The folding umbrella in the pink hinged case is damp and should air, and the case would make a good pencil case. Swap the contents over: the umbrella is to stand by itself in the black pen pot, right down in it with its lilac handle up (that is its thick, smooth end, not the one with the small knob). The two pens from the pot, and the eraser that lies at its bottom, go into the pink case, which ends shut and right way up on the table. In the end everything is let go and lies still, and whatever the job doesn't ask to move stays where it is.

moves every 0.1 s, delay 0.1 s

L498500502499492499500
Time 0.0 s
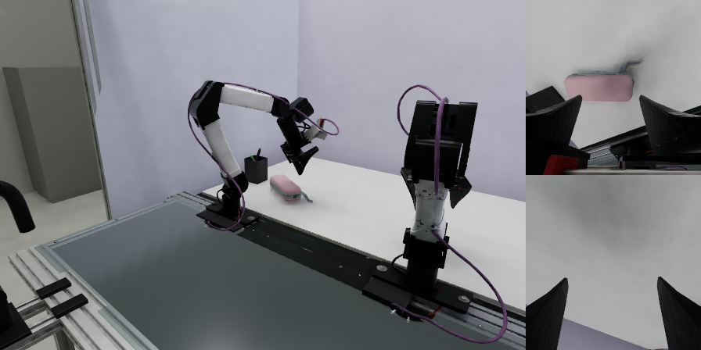C520 R620601455510589544401512499094 L535600542542586530528519406093

L497501503498485499500
L495501505498478498500
L494502506497474498500
L494502506497472498500
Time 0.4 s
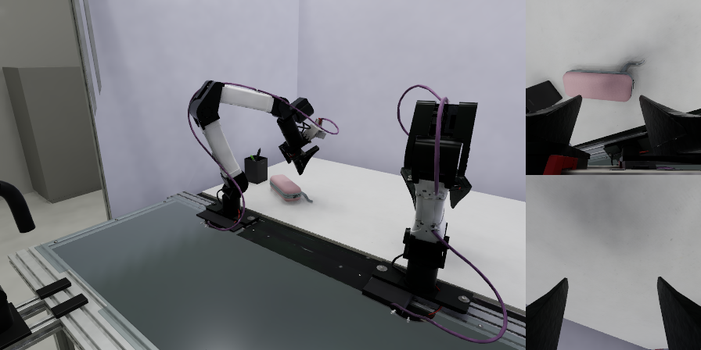C520 R620601455510589544401512499094 L534600543539586533539517409093

L494502506497471498500
L494501506498470498500
L495500506498470497500
L495498507499470496500
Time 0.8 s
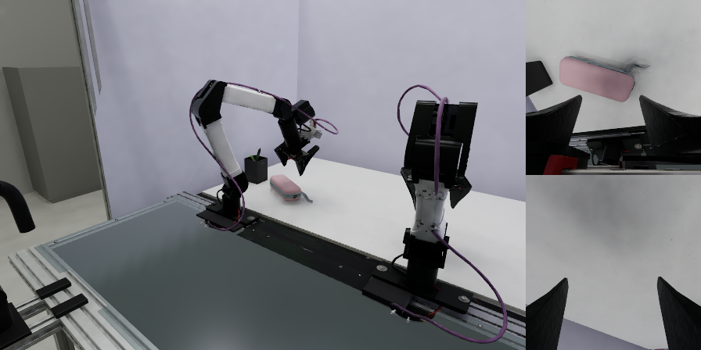C520 R620601455510589544401512499094 L532602543530587539560514421093

L496496508499470496500
L496495508499470496500
L497494509499470496500
L497494509500470496500
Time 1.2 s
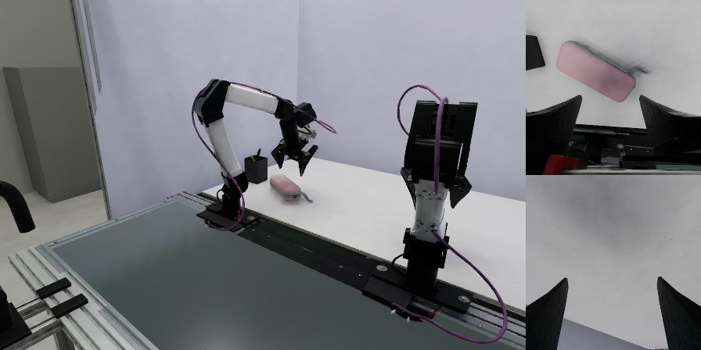C520 R620601455510589544401512499094 L530603544521588543578511439093

L496494509500470497500
L495495509500470497500
L495495509500470497500
L494495509500469497500
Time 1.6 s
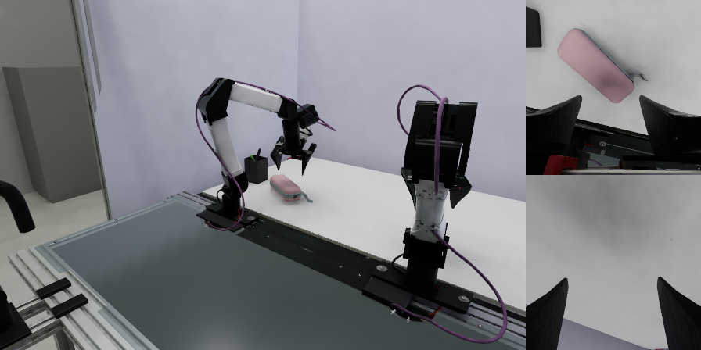C520 R620601455510589544401512499094 L529604544512589544591508460093

L493495510500469497500
L493495511500469498500
L492495511500469498500
L492495510500469499500
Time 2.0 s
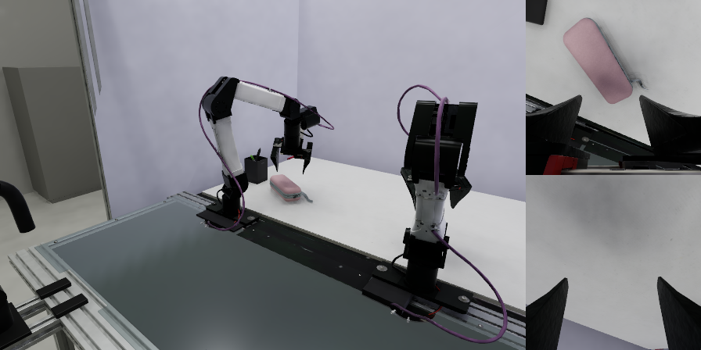C520 R620601455510589544401512499094 L527604545502590543599505485093

L491495510500469499500
L491496509500470499500
L490496509500470499500
L491496510501473500500
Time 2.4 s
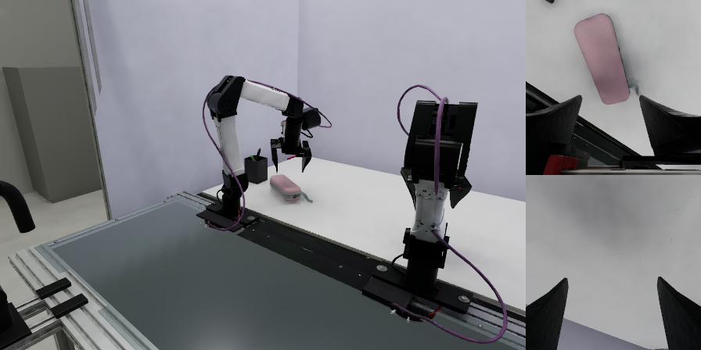C520 R620601455510589544401512499094 L526605546492591540599503511093

L493495511501475500500
L494495510502482501500
L495495508502488501500
L494495506503493502500
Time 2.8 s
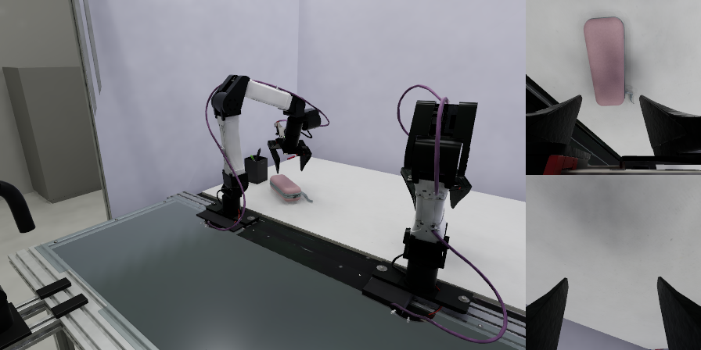C520 R620601455510589544401512499094 L526605547487592536595502530093

L495494506503496502500
L495494506503497502500
L495494506503497502500
L496495505502498502500
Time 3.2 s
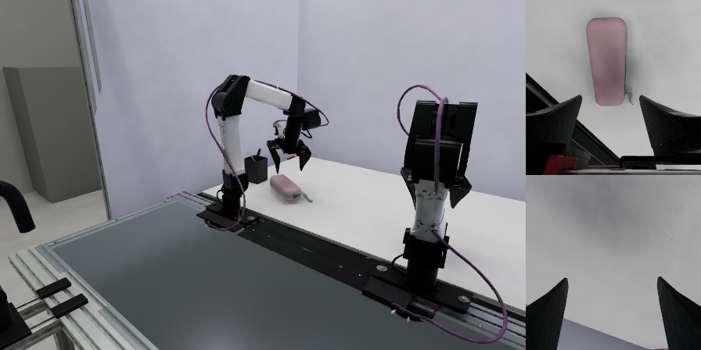C520 R620601455510589544401512499094 L526605547486592536594502533093

L497497504
L498499502
hold
hold
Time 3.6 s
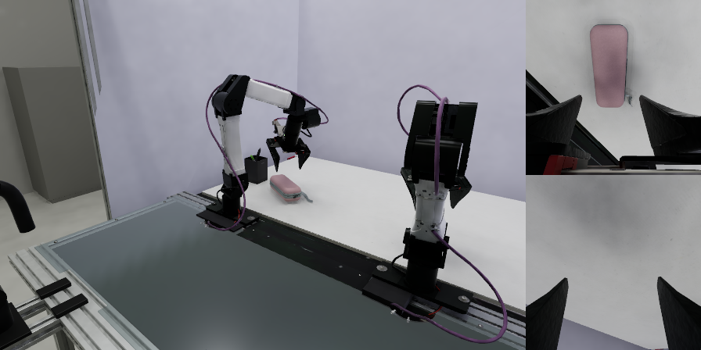C520 R620601455510589544401512499094 L525604548483591538594503535093

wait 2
L502515500501500499500
L503526500501500498500
L503536499
L504529499
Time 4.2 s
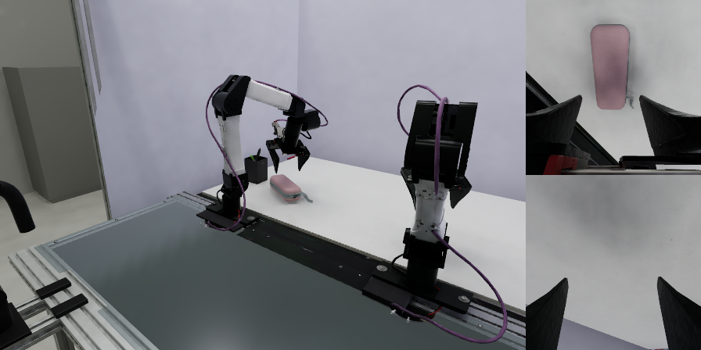C520 R620601455510589544401512499094 L524607548482591538594503535093

L505525500
L505522500501500497500
L501523498
L500522497
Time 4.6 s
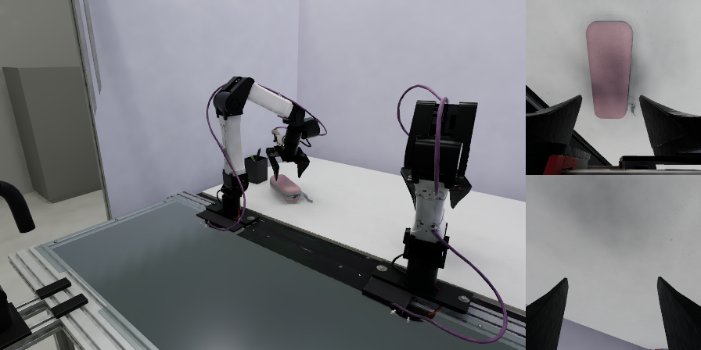C520 R620601455510589544401512499094 L524614548483591538593503536093

L501519498
L501517498500500500500
L500516498
L500516497
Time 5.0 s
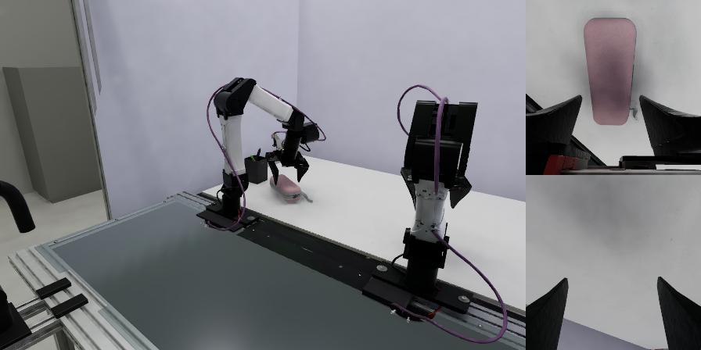C520 R620601455510589544401512499094 L524617548483591538593503536093

L498517496
L498514496
L499511497
L500508498
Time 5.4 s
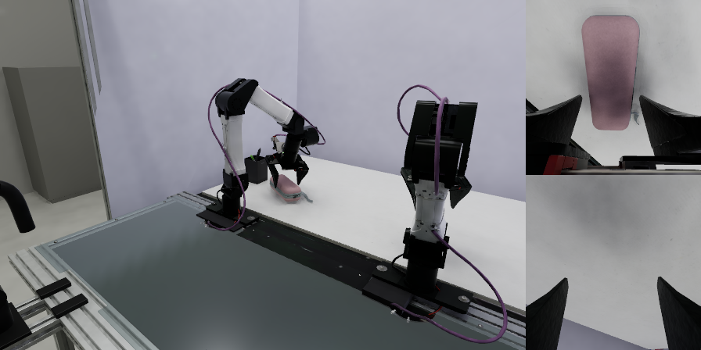C520 R620601455510589544401512499094 L524620548482591537593503536093

L499507498
L498507497
L498507497
L498506497
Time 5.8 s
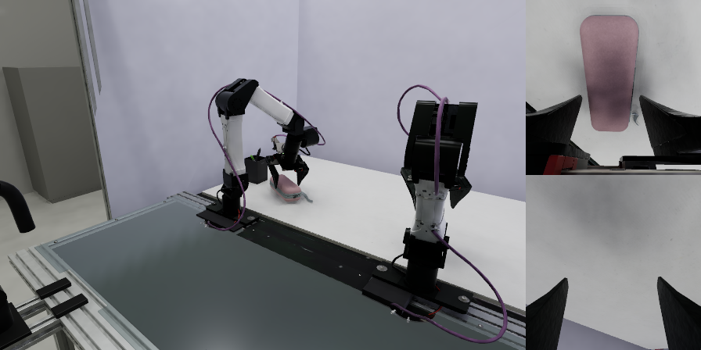C520 R620601455510589544401512499094 L524621548482591538593503536093

L500503499
hold
hold
hold
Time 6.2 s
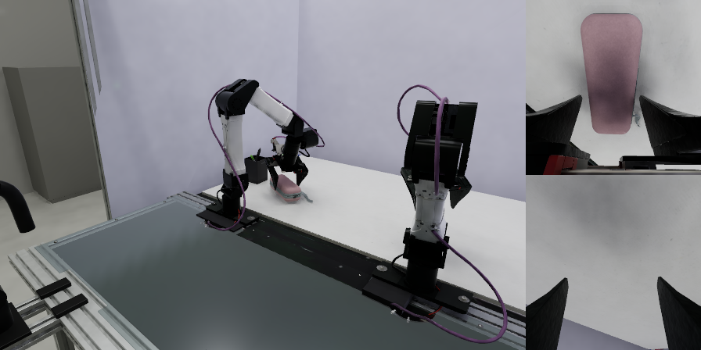C520 R620601455510589544401512499094 L524622548482591538593503536093

hold
hold
L499500499499501500472
L499500499499501500472
L499500499499500500480
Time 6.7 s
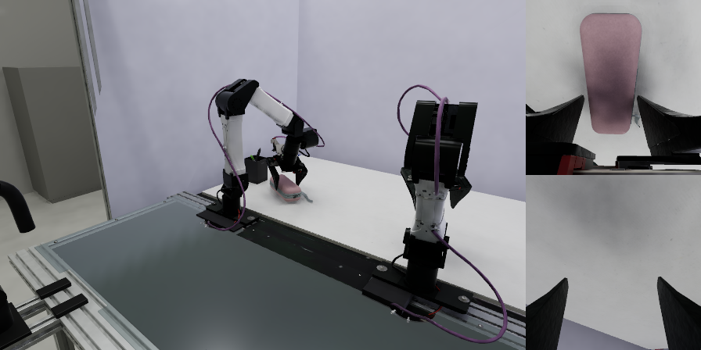C520 R620601455510589544401512499094 L524622548483591538593503536079

L499500499499500501493
L499500499499500501493
L499500499499500501493
L494498496497500508490
L489495494494500515490
L489492494492500522504
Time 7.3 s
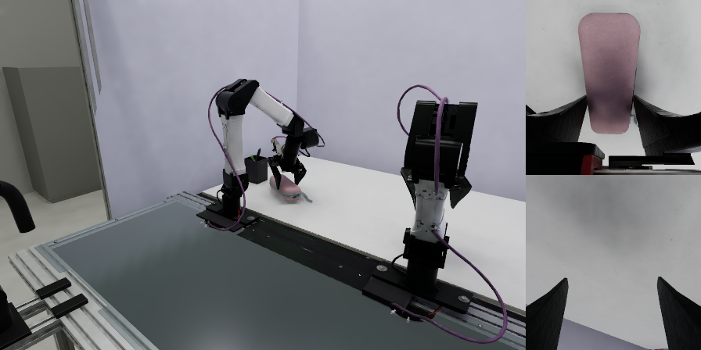C520 R620601455510589544401512499094 L524622548483591538593503536073

L488489494490500526500
L489488494490500527500
L490486494489500528500
L491485495490500528500
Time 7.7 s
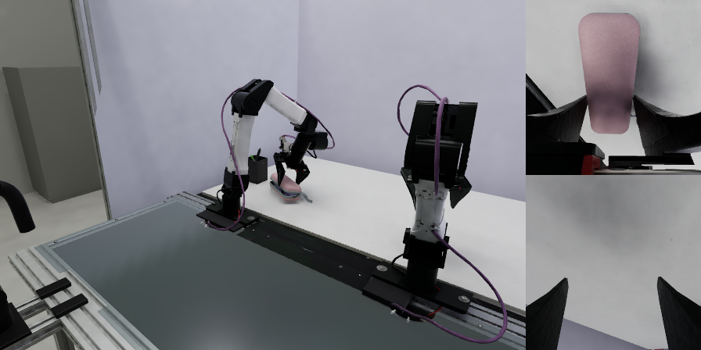C520 R620601455510589544401512499094 L525620548463588530590526535072

L492484495490500528500
L495487496492500522500
L496490497494500516500
L498492498496500511500
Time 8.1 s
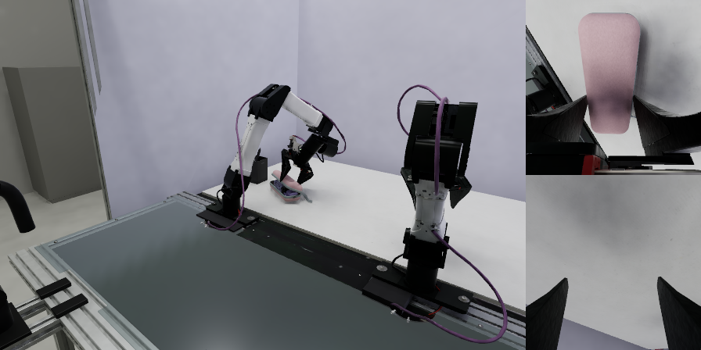C520 R620601455510589544401512499094 L526618549446580524583547532072

L500494499497499509500
L502495500497500508500
L504496501498500507500
L504496501499500504500
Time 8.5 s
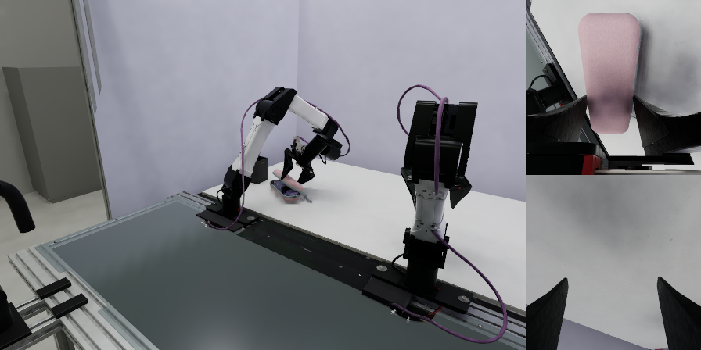C520 R620601455510589544401512499094 L527617549438576521578556529072

L504497501
L503497500
L503497500
L503497500
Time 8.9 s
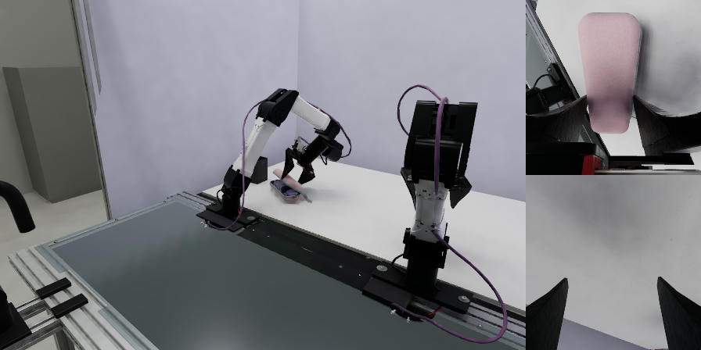C520 R620601455510589544401512499094 L527617549436574520576558529072

L503497500
L503497500
L502498500
L501498500
L499498500
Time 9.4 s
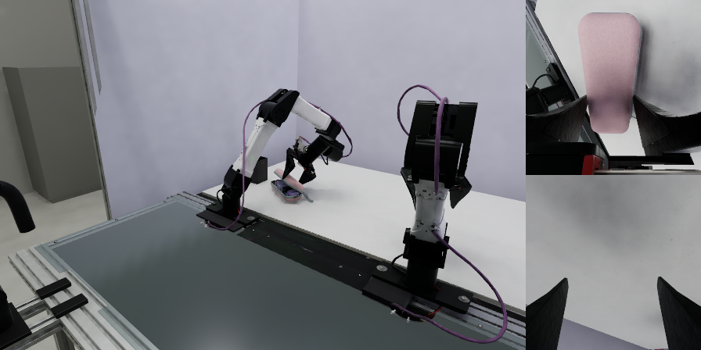C520 R620601455510589544401512499094 L528617549436574521577558529072

L499498500
L499498500
L499498500
L499498500
L498499500
L498499499
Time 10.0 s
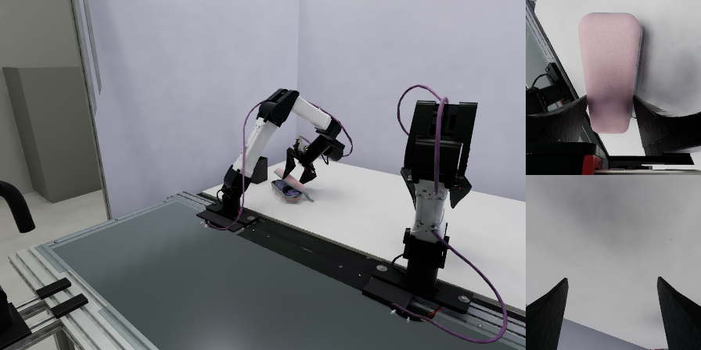C520 R620601455510589544401512499094 L528616549436574521577557529072

L498499499
L498499499
L498499499
L498499499
L498499499
L498499499
L498499500
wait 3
L499499500499500501522
L499500500500500501522
L500500500500500500518
L502502501
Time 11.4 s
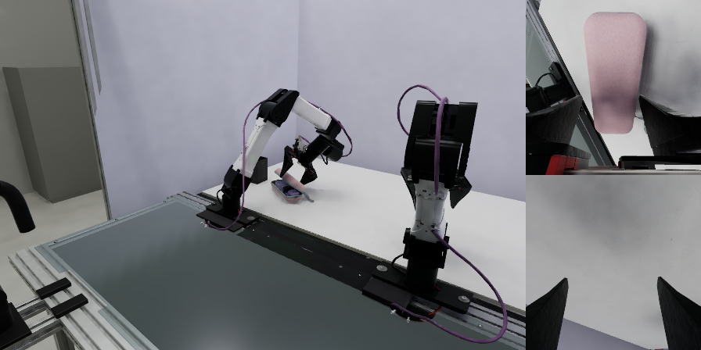C520 R620601455510589544401512499094 L527615549435573520575559529092

L503503502
L503503502
L503503502
L508504506504501490500
L512505510506501483500
L510501511508501476500
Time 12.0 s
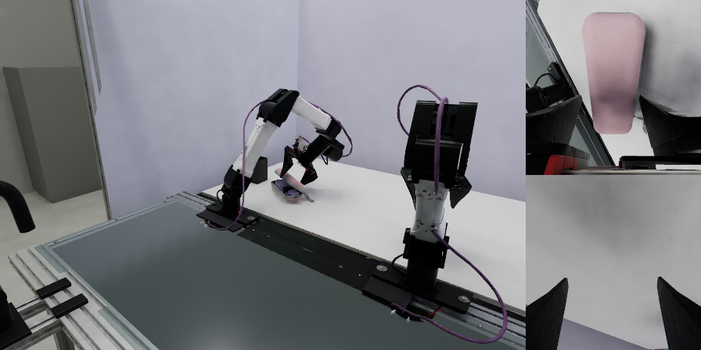C520 R620601455510589544401512499094 L528616549437574521577557529093

L509494512510501472500
L507490512510501470500
L508490512510501470500
L509493511509502470500
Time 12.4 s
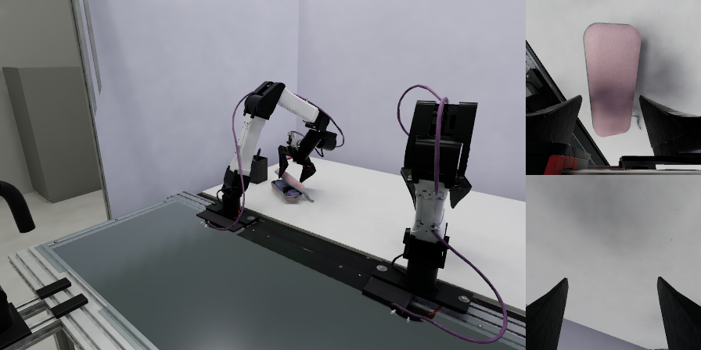C520 R620601455510589544401512499094 L527615551455584529587535534093

L510495510508502471500
L511495509508502470500
L513494508509503470500
L514494507509503469500
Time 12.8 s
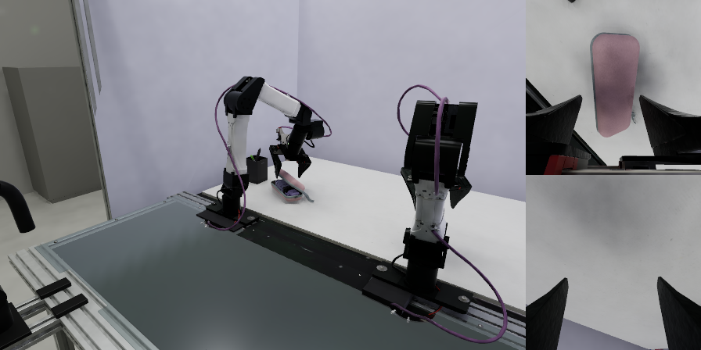C520 R620601455510589544401512499094 L525613553476590536593510537093

L515494506510503469500
L517493506510503468500
L517492506510504469500
L516493505508504474500
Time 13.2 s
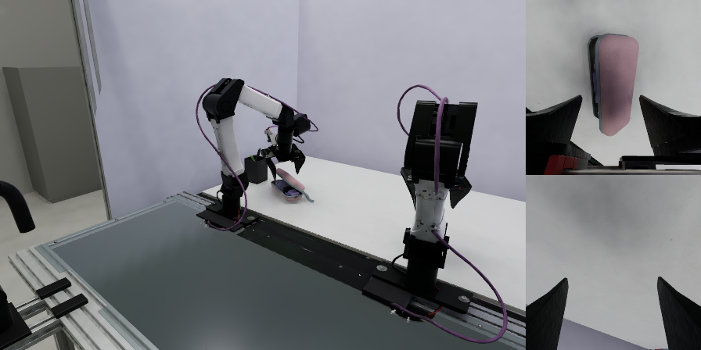C520 R620601455510589544401512499094 L523613552498590544592485537093

L514494505507504480500
L512497504505503485500
L508499503504503487500
L505499502504502488500
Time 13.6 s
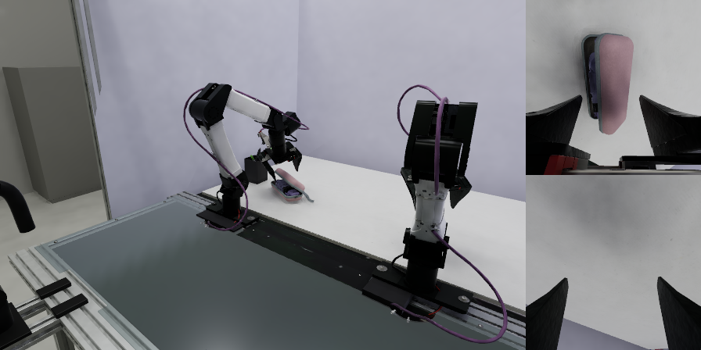C520 R620601455510589544401512499094 L523613552511587548588469536093

L506497503504502490500
L509496503504503491500
L512496504503503493500
L511498504502503494500
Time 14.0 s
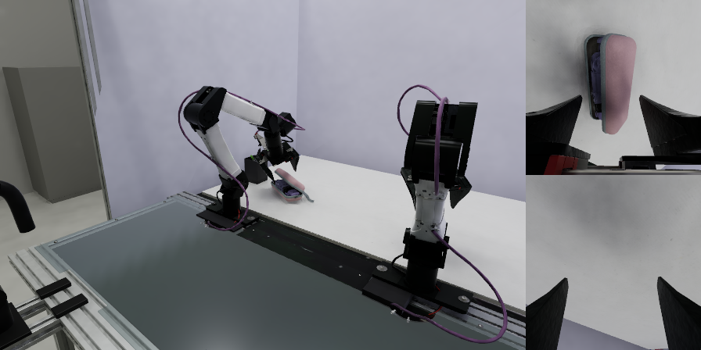C520 R620601455510589544401512499094 L521613552515585550586464536093

L510497504502503495500
L510497504502503495500
L509498504502503495500
L507498503502502497500
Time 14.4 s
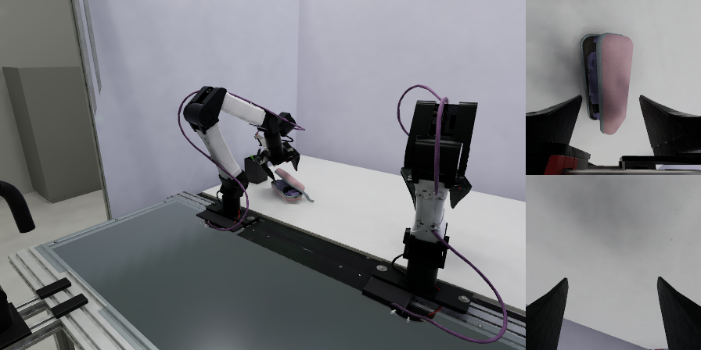C520 R620601455510589544401512499094 L523613552518585550586462535093

L504498502
L503498501
hold
hold
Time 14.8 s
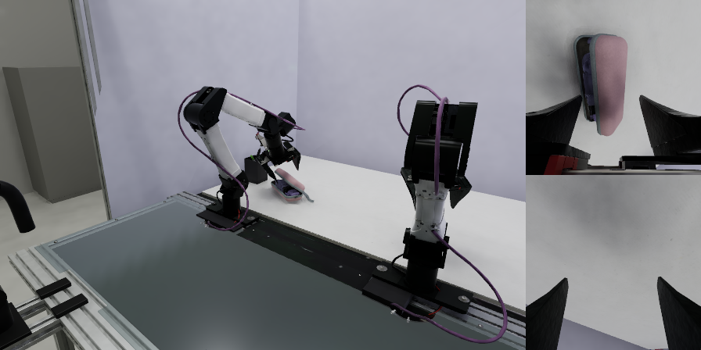C520 R620601455510589544401512499094 L524613553520584551585459533093

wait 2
L503500502
L508500504
L512501505
L516500507499500501500
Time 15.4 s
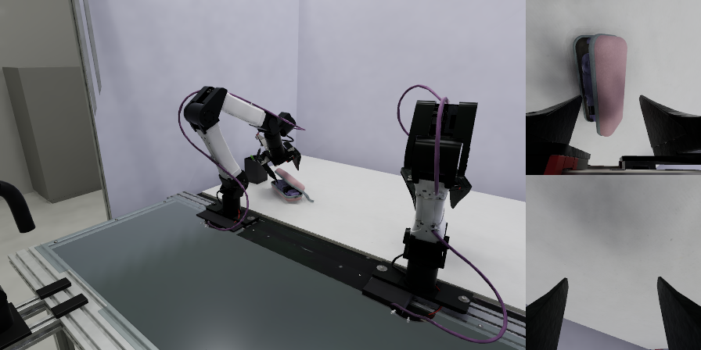C520 R620601455510589544401512499094 L524614553520584551586460533093

L518496509500500501500
L518492510501499501500
L516488508501499501500
L511486507500498502500
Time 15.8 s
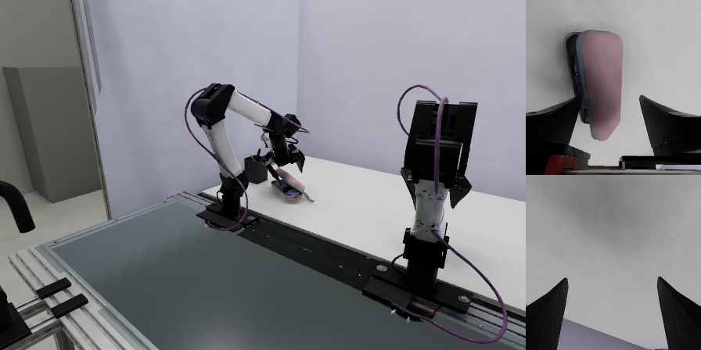C520 R620601455510589544401512499094 L528615553519586548587463532093

L510484508500497504500
L510484507499496507500
L515486508498497509500
L518486509498497509500
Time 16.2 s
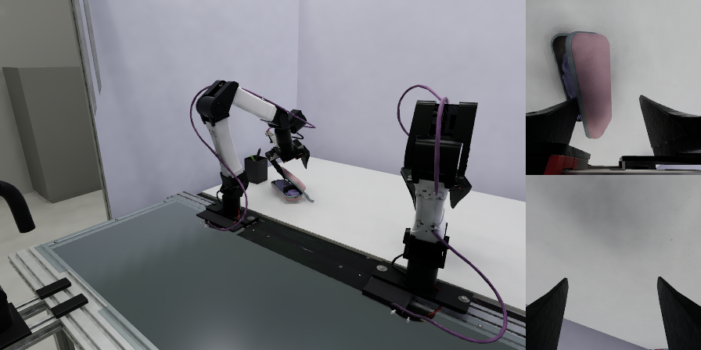C520 R620601455510589544401512499094 L533611555517586548588465531093

L520489510498497508500
L519492510499497507500
L516495508499497505500
L514496507500497504500
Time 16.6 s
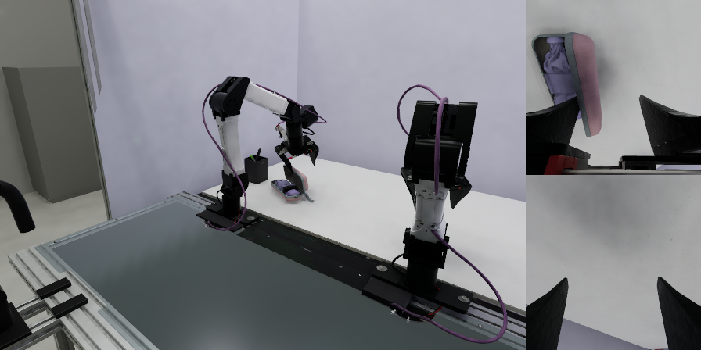C520 R620601455510589544401512499094 L541607558513588546590470531093

L504494503500497504500
L497491500500496504500
L486487488499498504500
L478484476499499504500
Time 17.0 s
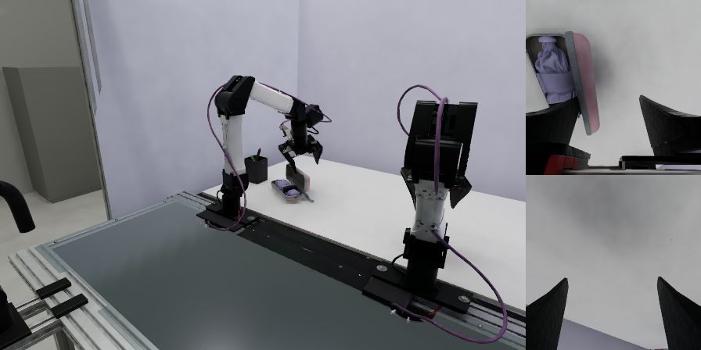C520 R620601455510589544401512499094 L543607559511589545591473532093

L479484477500500503500
L468488486499500502500
L457498497497499503500
L451506501495500504500
